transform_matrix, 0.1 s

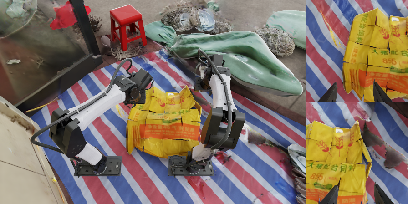R 363 -286 342, 45 1 -89, 1 -100 -1, 50. L 289 54 342, 46 2 -89, 2 -100 -1, 50. Camera -182 -25 1020, 55 -1 -83, 0 -100 1
right matrix: 0.894 0.013 0.449 0.363 0.008 -1.000 0.012 -0.286 0.449 -0.008 -0.894 0.342; gripper: 0.050
left matrix: 0.886 0.021 0.464 0.289 0.011 -1.000 0.023 0.054 0.464 -0.015 -0.886 0.342; gripper: 0.050

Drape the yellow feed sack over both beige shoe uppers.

done
